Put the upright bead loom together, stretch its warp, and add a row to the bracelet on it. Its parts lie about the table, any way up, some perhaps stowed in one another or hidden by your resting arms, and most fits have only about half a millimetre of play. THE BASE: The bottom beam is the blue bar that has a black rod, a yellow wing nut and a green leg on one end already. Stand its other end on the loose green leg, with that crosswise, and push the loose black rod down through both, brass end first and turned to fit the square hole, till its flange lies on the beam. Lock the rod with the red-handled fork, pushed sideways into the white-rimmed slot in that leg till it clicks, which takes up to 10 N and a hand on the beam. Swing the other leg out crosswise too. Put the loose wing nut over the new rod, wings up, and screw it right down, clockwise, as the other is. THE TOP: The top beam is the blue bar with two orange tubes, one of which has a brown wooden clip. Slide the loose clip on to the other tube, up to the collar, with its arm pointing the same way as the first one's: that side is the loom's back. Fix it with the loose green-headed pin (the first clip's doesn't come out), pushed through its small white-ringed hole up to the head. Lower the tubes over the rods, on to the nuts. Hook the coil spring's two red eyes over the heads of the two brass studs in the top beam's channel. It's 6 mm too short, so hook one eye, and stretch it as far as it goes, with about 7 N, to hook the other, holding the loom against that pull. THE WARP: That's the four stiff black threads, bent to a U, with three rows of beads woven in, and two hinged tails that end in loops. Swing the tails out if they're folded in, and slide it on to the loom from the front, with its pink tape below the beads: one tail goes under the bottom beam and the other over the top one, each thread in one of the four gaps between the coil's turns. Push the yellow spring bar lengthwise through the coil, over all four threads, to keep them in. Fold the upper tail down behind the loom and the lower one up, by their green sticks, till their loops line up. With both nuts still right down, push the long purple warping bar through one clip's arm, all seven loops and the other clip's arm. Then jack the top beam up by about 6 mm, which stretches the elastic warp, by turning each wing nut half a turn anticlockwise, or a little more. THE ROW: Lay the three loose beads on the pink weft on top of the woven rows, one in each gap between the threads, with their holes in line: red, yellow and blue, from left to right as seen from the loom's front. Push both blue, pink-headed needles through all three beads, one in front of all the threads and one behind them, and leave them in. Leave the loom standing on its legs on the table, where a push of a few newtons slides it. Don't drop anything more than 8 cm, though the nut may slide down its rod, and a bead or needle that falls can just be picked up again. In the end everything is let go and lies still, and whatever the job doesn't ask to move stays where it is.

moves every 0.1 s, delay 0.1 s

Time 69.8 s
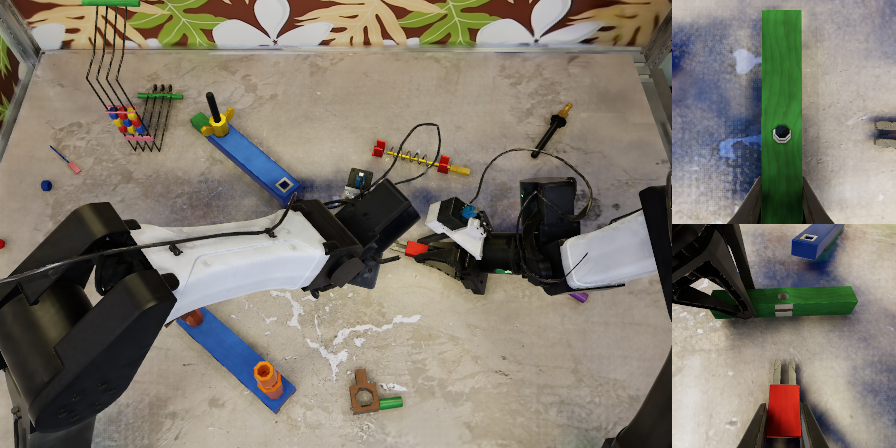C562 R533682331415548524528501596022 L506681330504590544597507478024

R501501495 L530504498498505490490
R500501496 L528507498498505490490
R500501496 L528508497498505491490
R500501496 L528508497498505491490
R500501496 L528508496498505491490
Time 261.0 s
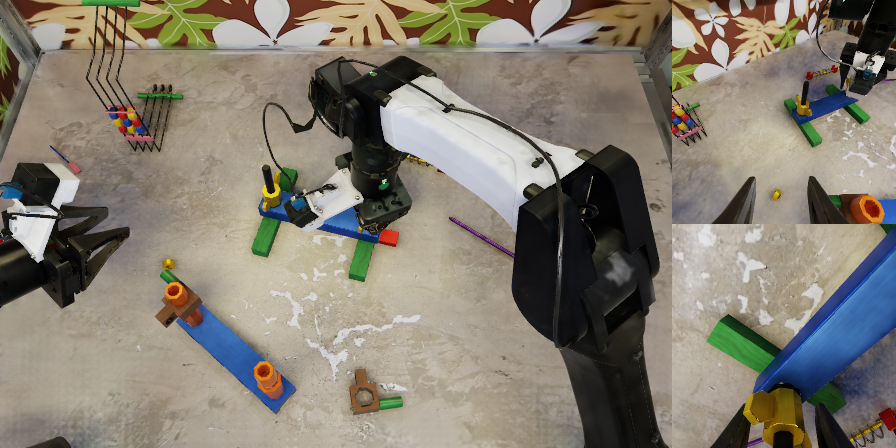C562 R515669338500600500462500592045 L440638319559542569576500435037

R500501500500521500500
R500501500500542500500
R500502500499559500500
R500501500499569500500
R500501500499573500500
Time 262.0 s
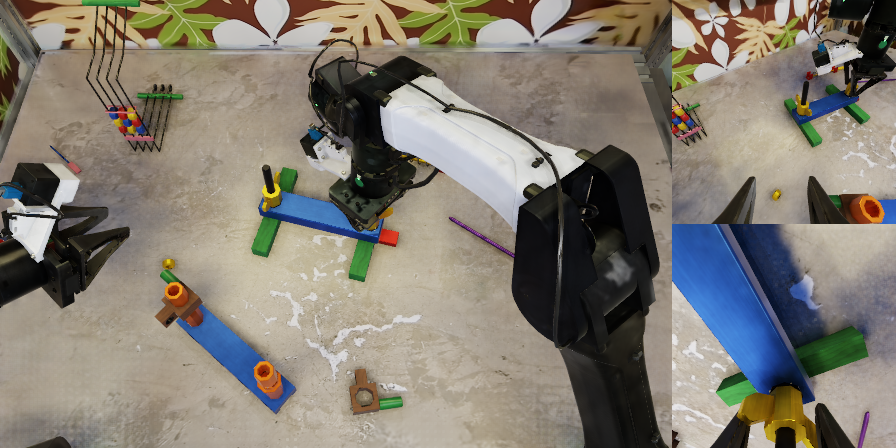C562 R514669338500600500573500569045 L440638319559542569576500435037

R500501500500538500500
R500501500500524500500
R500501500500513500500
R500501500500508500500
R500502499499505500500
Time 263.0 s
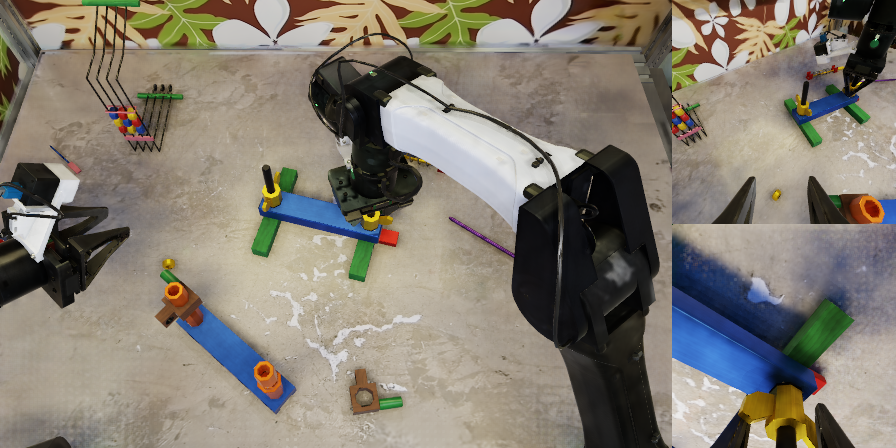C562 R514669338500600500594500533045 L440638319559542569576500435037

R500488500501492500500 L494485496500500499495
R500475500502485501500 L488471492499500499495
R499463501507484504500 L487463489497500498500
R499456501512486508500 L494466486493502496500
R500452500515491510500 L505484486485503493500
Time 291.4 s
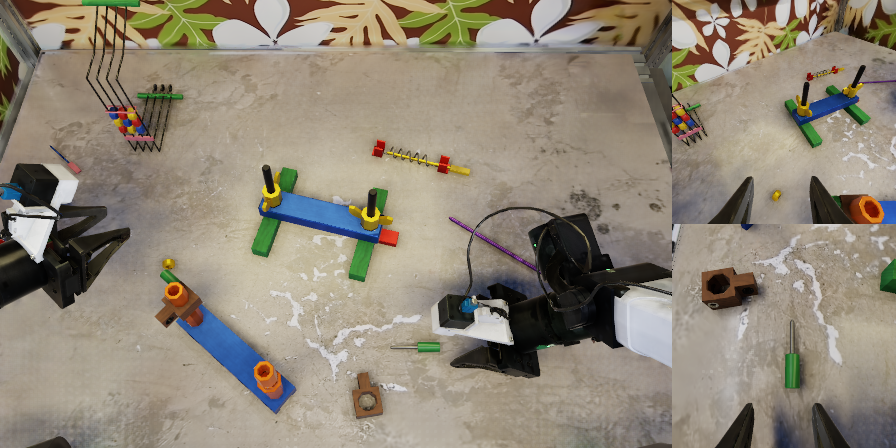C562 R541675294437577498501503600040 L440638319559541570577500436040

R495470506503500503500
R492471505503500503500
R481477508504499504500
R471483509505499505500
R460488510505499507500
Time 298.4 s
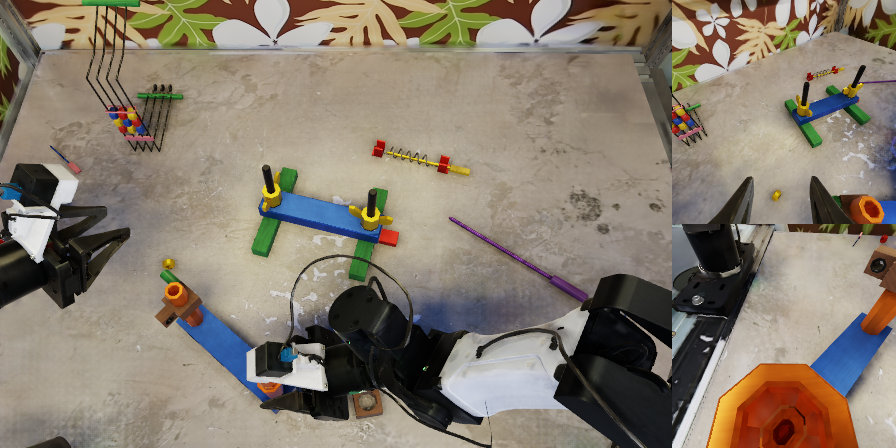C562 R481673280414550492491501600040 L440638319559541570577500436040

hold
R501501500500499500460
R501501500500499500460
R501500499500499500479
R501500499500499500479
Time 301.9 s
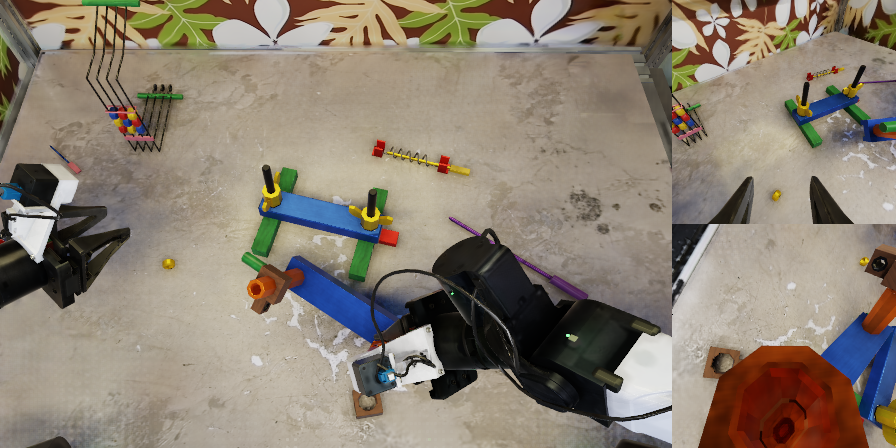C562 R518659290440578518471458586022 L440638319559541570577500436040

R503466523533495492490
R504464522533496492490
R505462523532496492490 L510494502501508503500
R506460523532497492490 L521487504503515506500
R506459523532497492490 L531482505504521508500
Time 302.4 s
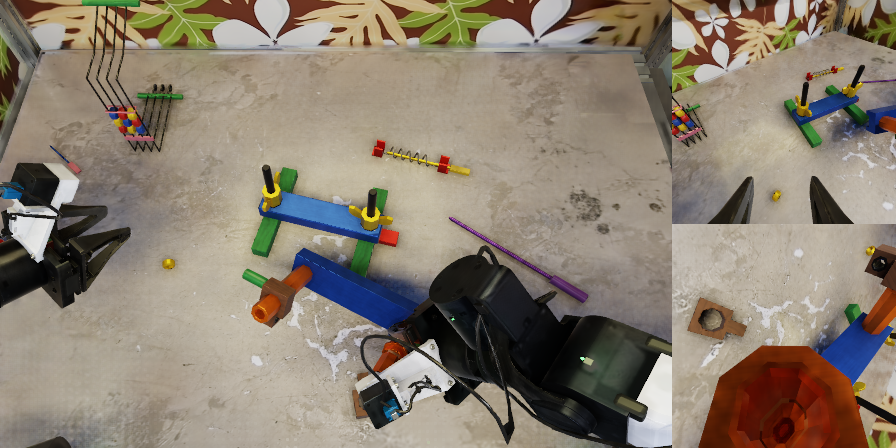C562 R522657292452580534454443568022 L441637320560541568575501434040

R507458522531498492490 L534481503505523508500
R508456522531498491490 L535484500504523508500
R509454522531499491490 L535486498503523507500
R511452522531499491490 L536488495503524507500
R512451521531500491490 L536489493503524507500
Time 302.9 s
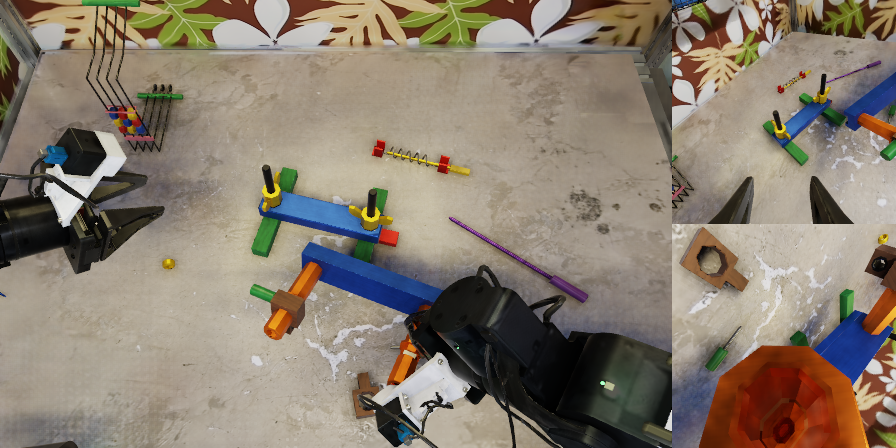C562 R527653294463578551436439547022 L454628323573544552552514416040

R514450521531501490490 L537492491504525506500
R515449520531502490490 L538494490504525505500
R516448519530502490490 L538499488504525505500
R516447518530503490490 L538502487504525504500
R511448516528504492490 L538505486504526504500
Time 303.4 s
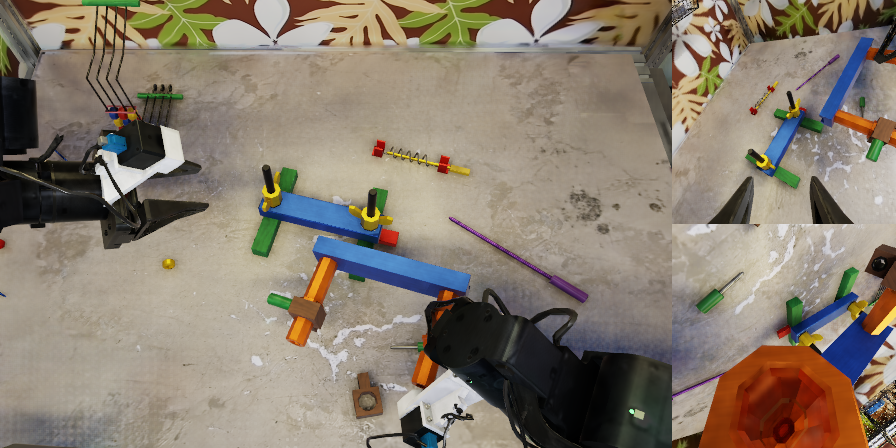C562 R533646297473569567421444525022 L469624322582548532522525406040

R505451514526505493490 L538506485505526503500
R492460510523506496490 L538507484505526502500
R481468507520507499490 L537507482505526502500
R473476504517508502490 L535507482505523501500
R472477504514509508490 L530508483504519500500
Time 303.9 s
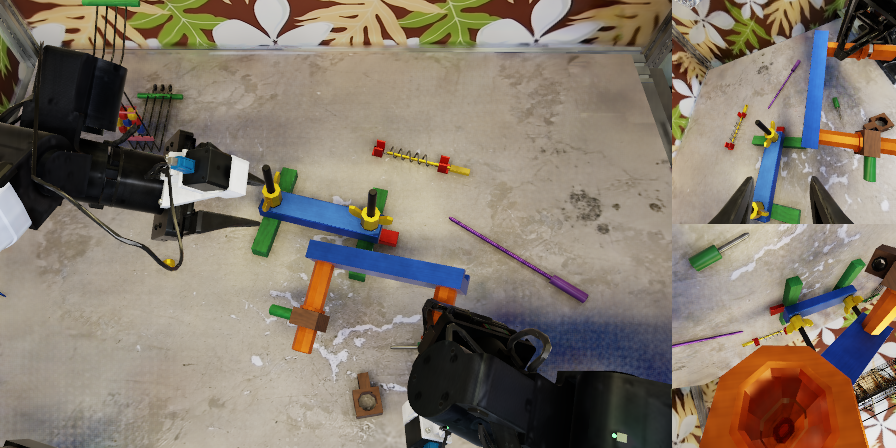C562 R530642296480561577410458510022 L484626318585551509490533406040

R473474505514510512490 L525508485502516500500
R479469508513511515490 L517506490501511499500
R487467510513511515490 L516505492500509499500
R493466512512510515490 L515505491499508499500
R497466512512509513490 L516506492499507499500
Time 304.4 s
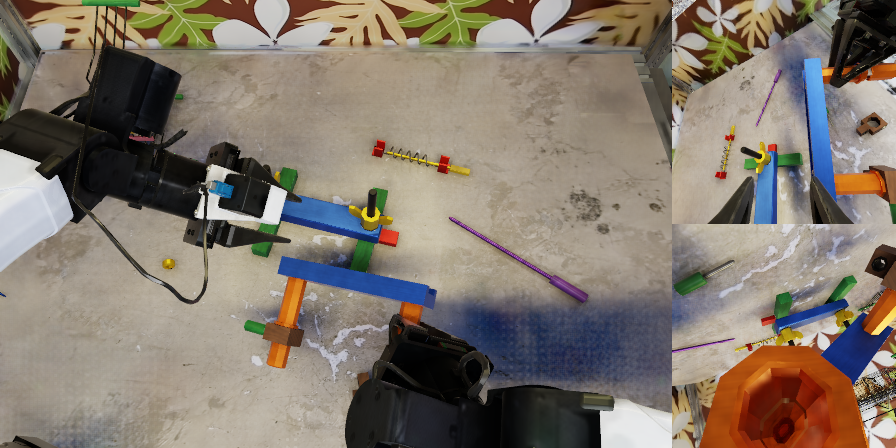C562 R523645293482560578409460510022 L492628314585552498474538411040

R497467512512508512490 L514506495499506499500
R497468511512508512490 L512505496499505499500
R497468511512508512490 L511505497499505499500
R497470510511507511490 L511505497499505499500
R500476509509506509490 L512504497500505499500
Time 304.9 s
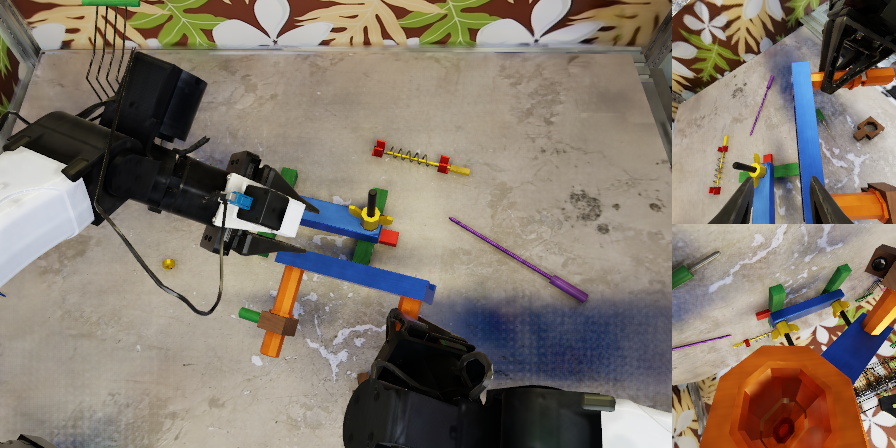C562 R522642294482556581411455511022 L496630312585553493469538413040

R503483507507505505490 L509503497500504499500
R504491505505504502490 L507502498
R503496503503502499490 L504502499
R502500501 L504502499
L503503499
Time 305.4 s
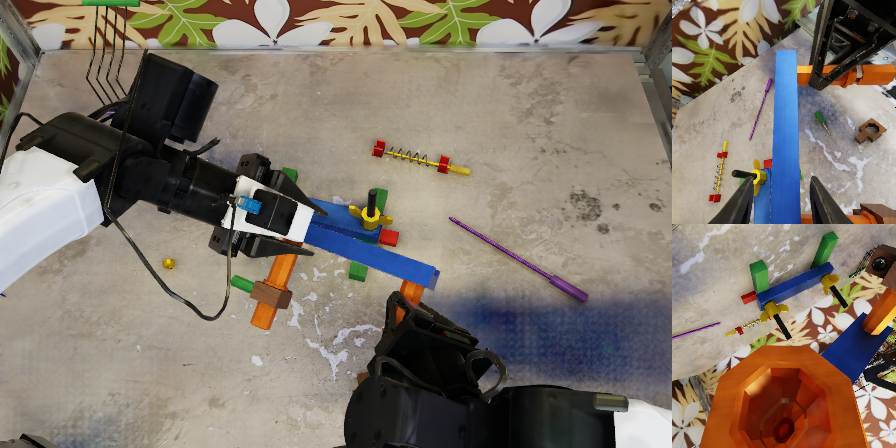C562 R522636296482549585416448512022 L498630312585552492467539414040

R500502499 L503503499
R500502499 L503502499
R500502499 L502501499
R500502500 L501499498
R500502500 L501498498
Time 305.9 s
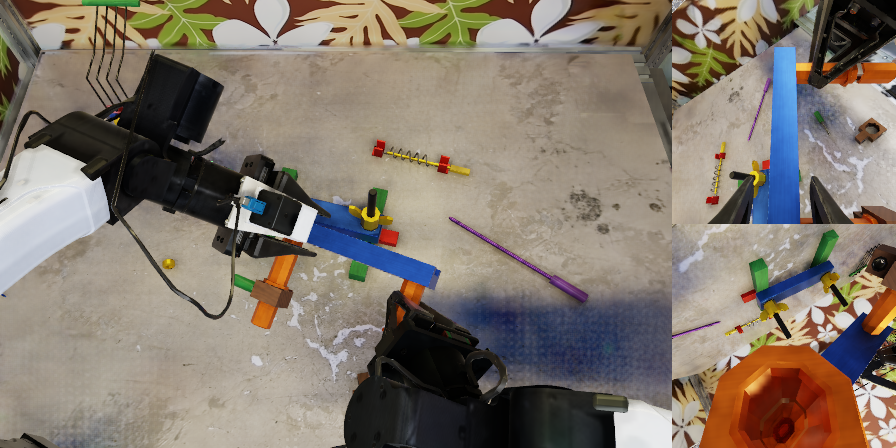C562 R522636296482549586415448512022 L499631312585552490466539414040

R500502500
R500502499
R500502500
R500502500
hold
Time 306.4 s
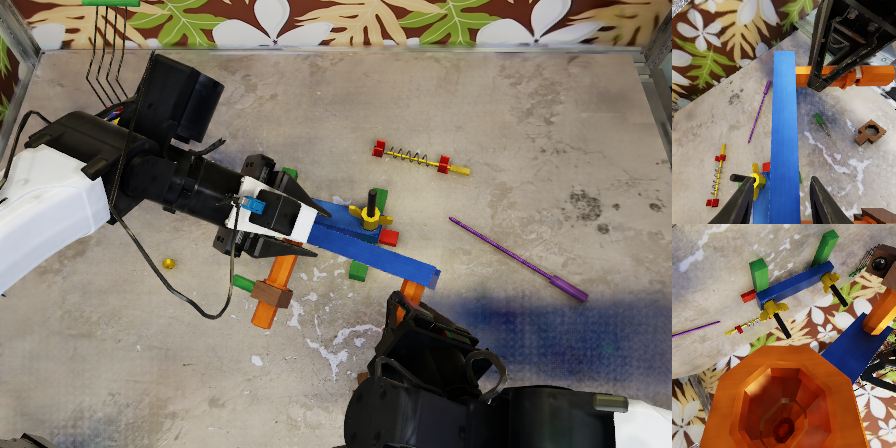C562 R522636296482549586415448512022 L499630312585552490466539414040

R500502500
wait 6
L502502499
L504504499
L505505499
L506506500
L506508501
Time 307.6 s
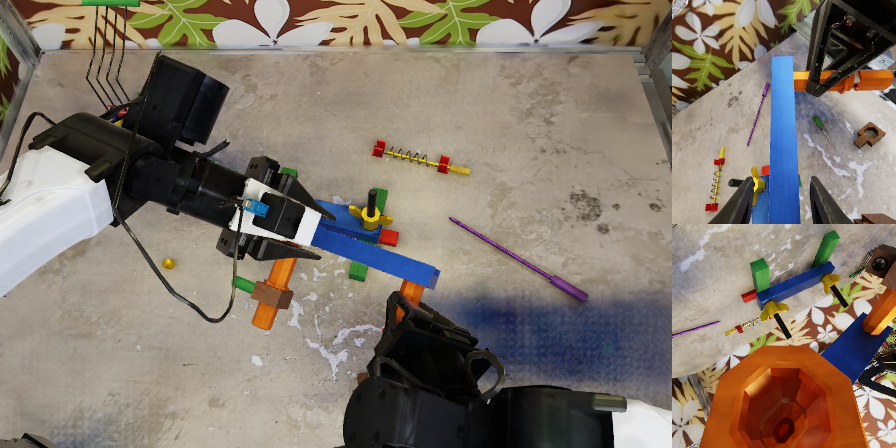C562 R522637296482549586415449512022 L500630311585551489465539415040

L505510501
L505512501498497501500
L505514501498497501500
L505514501498497502500
L505513502499497502500
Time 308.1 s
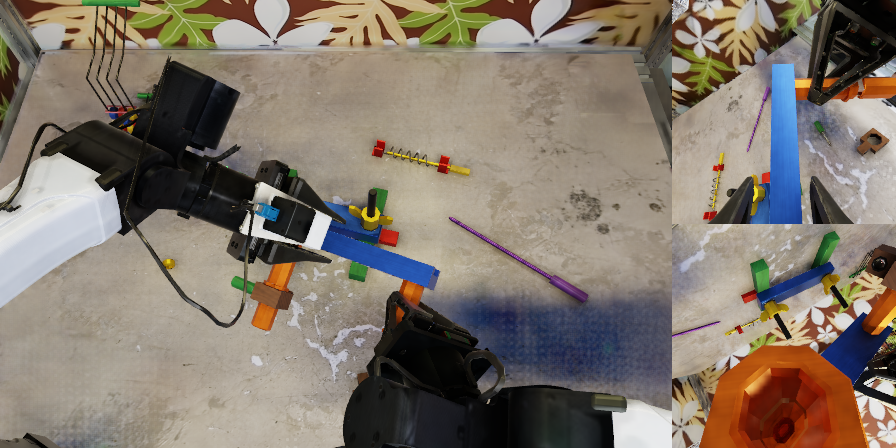C562 R522637296482549585415449512022 L503631310586550488465539415040

L506514503500497502500
L504515504500497502500
L504516504500497503500
L505516505500497503500
L504516504500497503500
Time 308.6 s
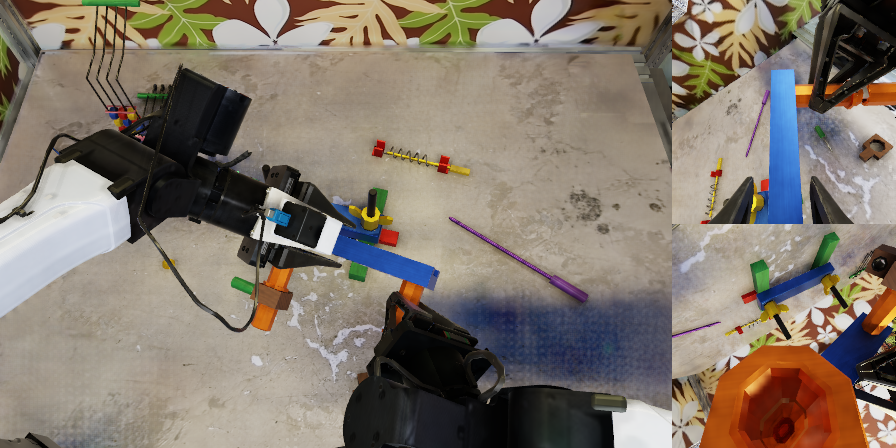C562 R522637296482549585415449512022 L506632309586549487465539415040

L505516504499496503500
L505517504500496503500
L504515505500496503500
L502514505500496503500
L500513506500496503500
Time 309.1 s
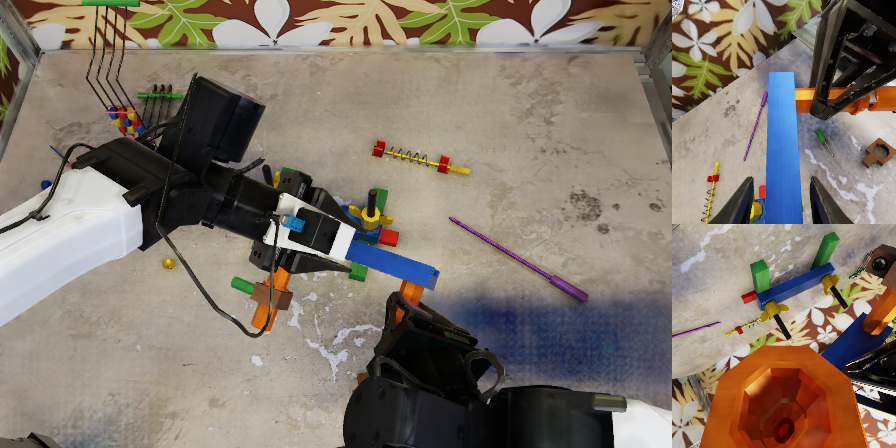C562 R522637296482549585415449512022 L509633309586549487465539415040

L499512505500496503500
L498512505500497503500
L498513504500497503500
L498511504500497503500
L498507503
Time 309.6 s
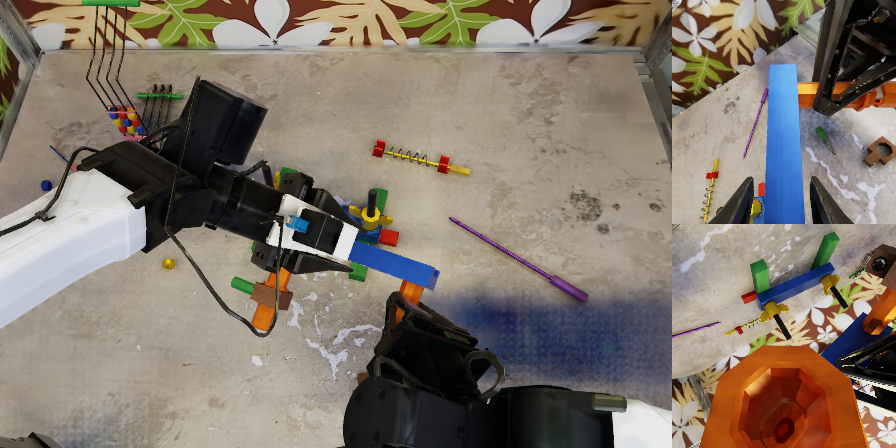C562 R522637296482549585415449512022 L509635309586550488466538414040

L499502503
hold
hold
hold
hold
L500499500500500500460
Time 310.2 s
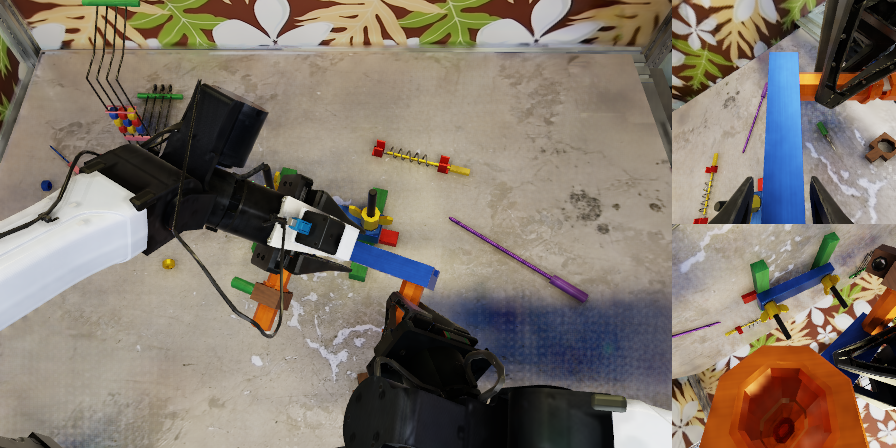C562 R522637296482549585415449512022 L508637310585552490467538414040

L500499500500501500460
L500499500500500500479
L500499500500501500479
L500499500500501500479
hold
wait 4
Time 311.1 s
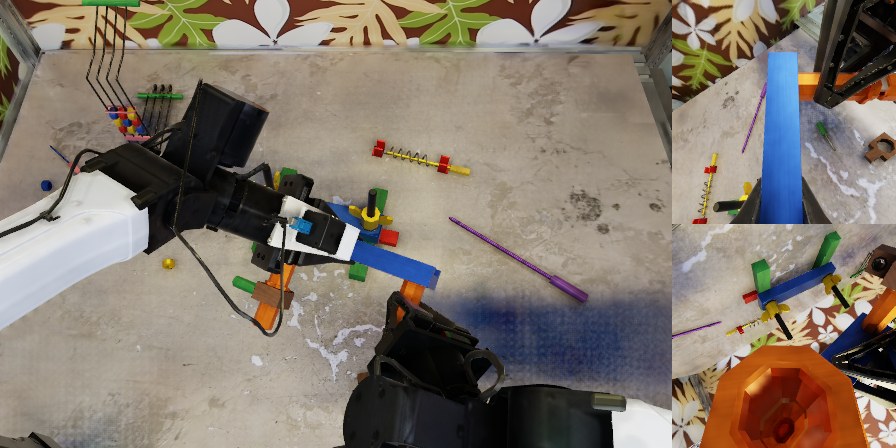C562 R522637296483549585415449512022 L508637310585552490467538414022

hold
R500500499500500500514
R500500499500500500512
R500500499500500500511
R502503498 L502494500501500497490
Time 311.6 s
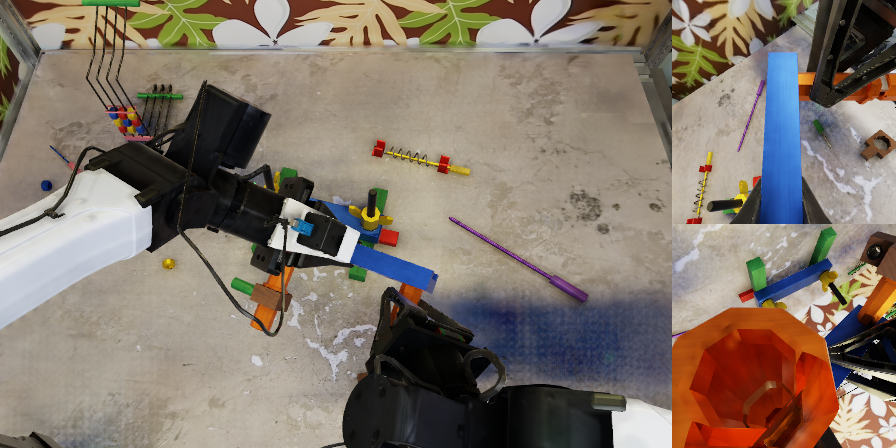C562 R521636297482548586416447512033 L508638310584553489465536413022

R502503498 L502492501502500497490
R502503498 L502492501502500497490
R502502498 L502492501502500497490
R502502498 L502493500502500497490
R502502499 L502493500502500497490
R502502499 L501494500
R501502500 L500495499
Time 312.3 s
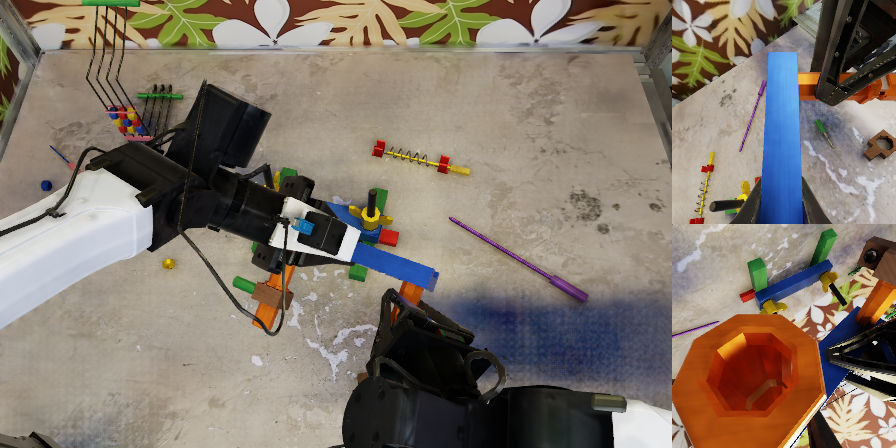C562 R522636296482548586416448512033 L508638310584553489466537414022

R501502500 L500496498
L500496497
L500497498
L500499499
hold
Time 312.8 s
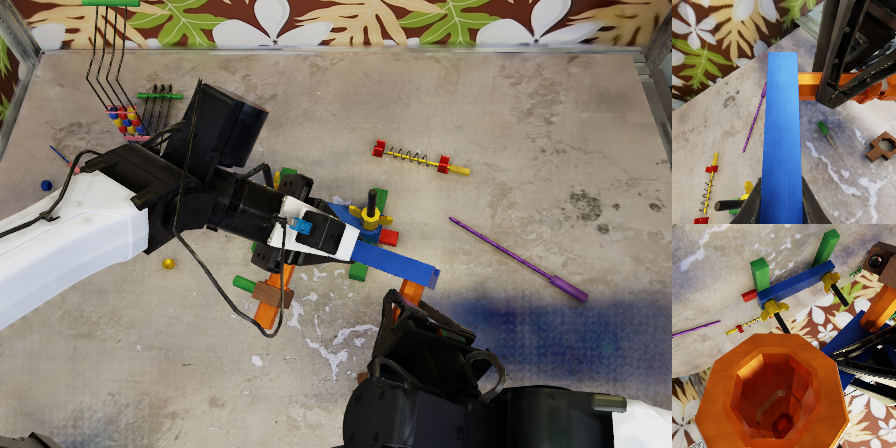C562 R522636296483549586415449512033 L508637310585552490467538414022

hold
R503494487 L496500510500495502490
R505487474 L492500521502489503490
R507483467 L490500528503486504490
R510495479495508501537 L484500540505480506490
R511510492491514501537 L481500549507475508490
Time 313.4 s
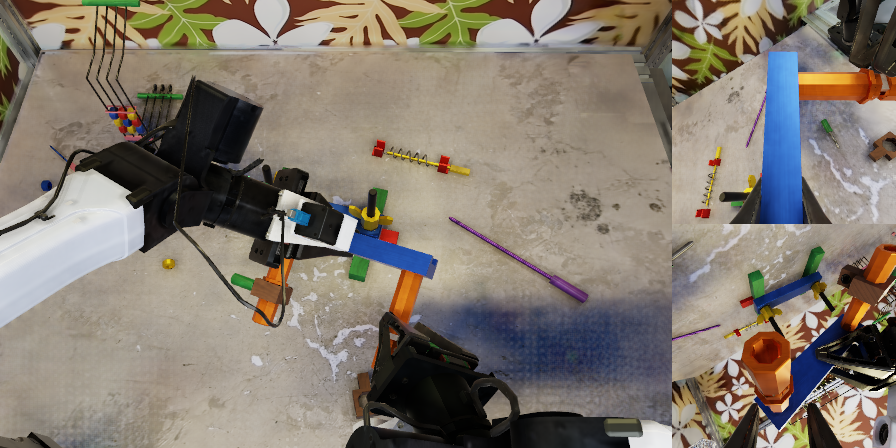C562 R520632288478551583416447510042 L507636313585552495472537412022

R510516500492514499520 L484500540506479507490
R507521499488514500500 L482496542507478507490
R504522497485514502500 L480493546508476506490
R501518497488511502500 L483493540507480505490
R501521496486512502500 L479489545509477504490
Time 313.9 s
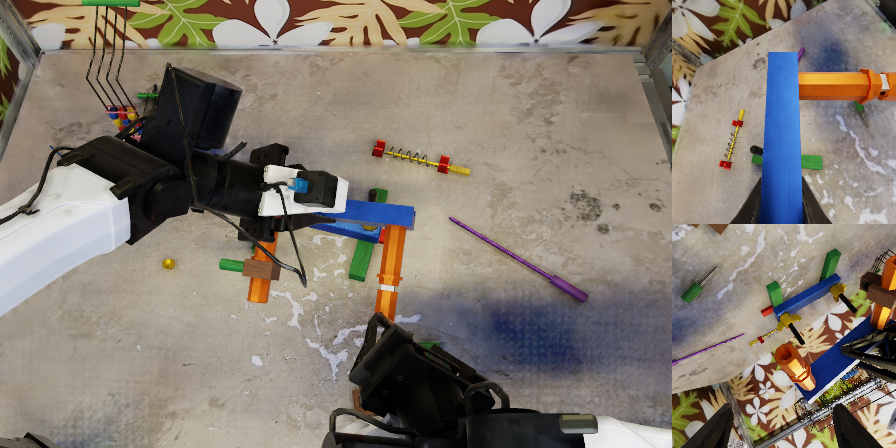C562 R521636287489560579421447530070 L501638325580558515490538408022

R501524495484513503500 L477485548510475504490
R500519496487511502500 L480484542510479503490
R500522494485512502500 L477481545510477503490
R499524493483513503500 L474477547511475502490
R498527493481515503500 L473470548513473500490
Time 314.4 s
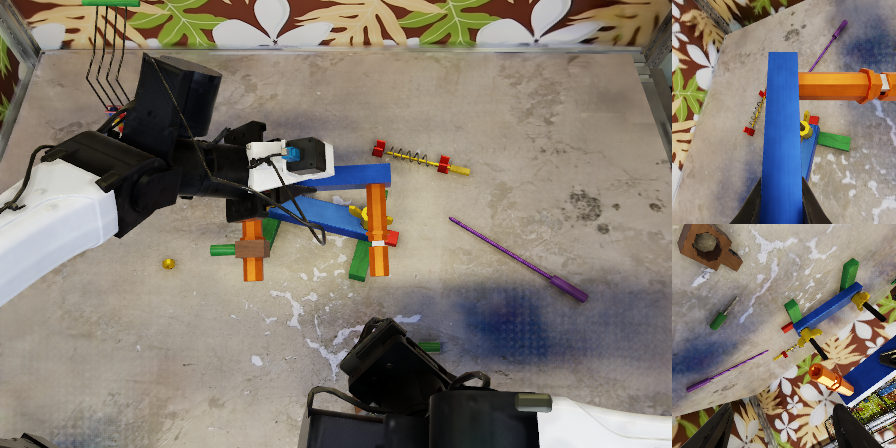C562 R520642286496572569429450549070 L495638335573561532508539408022

R498529493480516504500 L473463547515473498490
R497529491479516504500 L483453535518479493490
R497529490478517504500 L491448523519484490490
R496528490478516504500 L500446508520491486490
R496528489479516504500 L505447498519496485490
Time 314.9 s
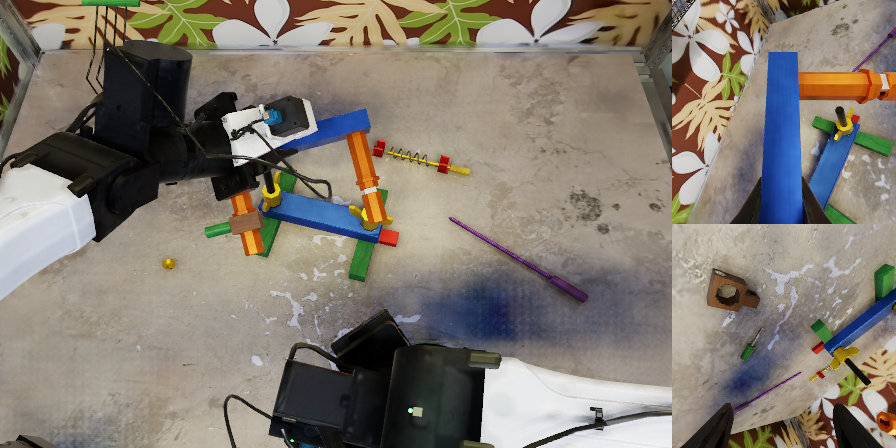C562 R518650285502586551444459572070 L489628342568553552528546416022

R498523490483512503500 L506456499516497487490
R496523489483512503500 L511456494515500485490
R495524490481513504500 L513456490515501483490
R493527490479515505500 L510462490510499482490
R492528490478516505500 L507466493507497481490
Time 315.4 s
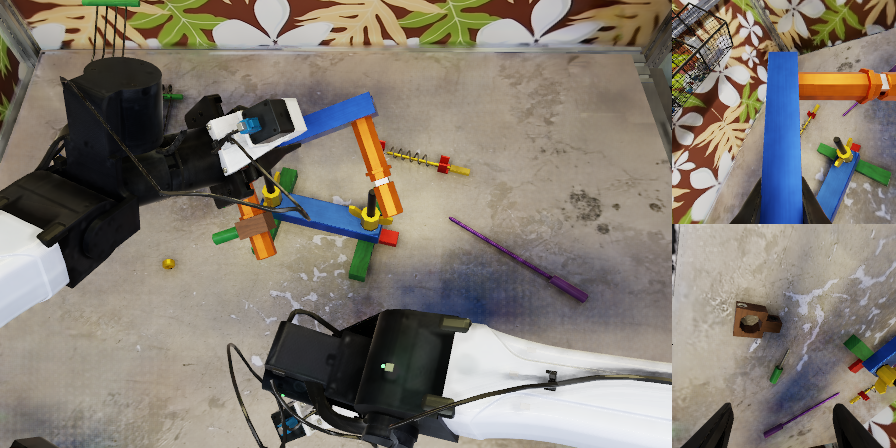C562 R517658283505595531460473588070 L492619335575536555535549420022

R491529489479515505500 L502475502501493480490
R491530488479515506500 L498485508496490480490
R492534489481513505500 L495492513491487481490
R494539489483512505500 L493495515489486481490
R498534488487507502500 L491495516489485481490
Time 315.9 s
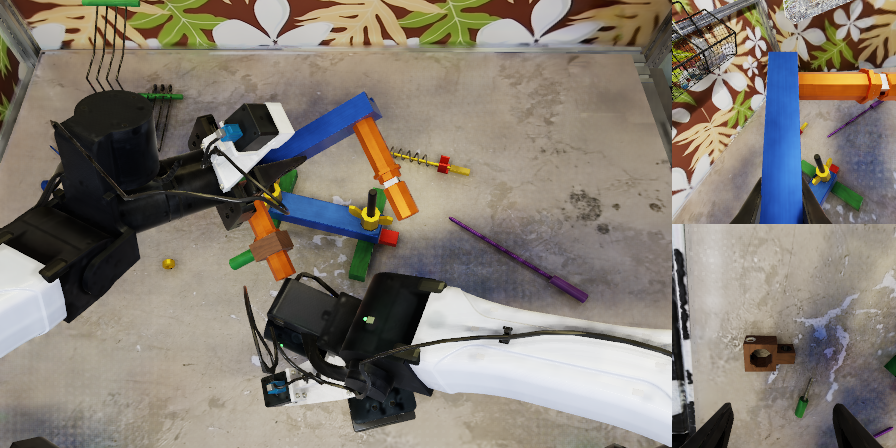C562 R514666282501599510479490597070 L493619331579528554546531417022

R500524489491504500500 L491497516489484481490
R500513492494502500500 L489498517488483481490
R502510494495502499500 L487498519488482480490
R504510493495501498500 L486498519488482480490
R505510493495501497500 L485498520489481480490
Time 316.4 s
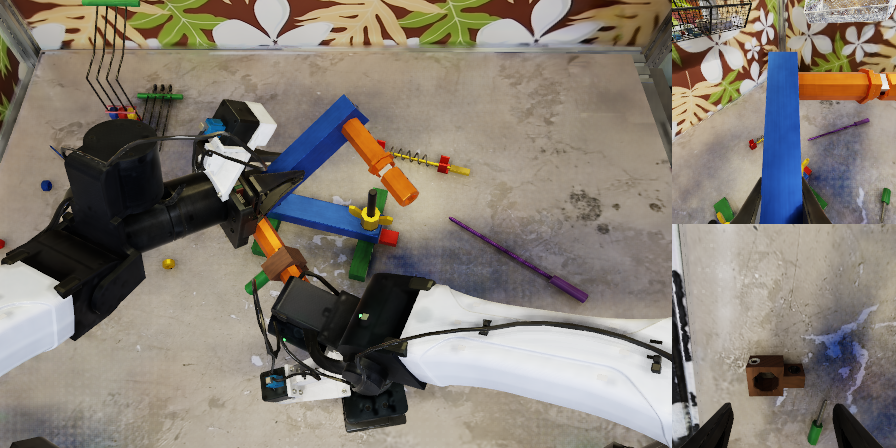C562 R512671281498600504483496599070 L492626330579527555557500418022

R506509494496500497500 L485498520489481481490
R505507496497500498500 L485498519489481481490
R504503498 L487493520494484485490
R502501499 L487493520495484486490
L488492519497485487490
